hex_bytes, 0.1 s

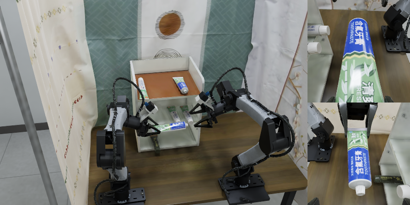R 173 790 1066, -92 39 -10, -13 -5 99, 87. L 5 822 1038, 90 42 14, 17 -4 -98, 49. Camera 1061, -1 55 83, 100 1 0

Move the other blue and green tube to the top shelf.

8058037FF8008008000FA8008008007F78077F1EF7
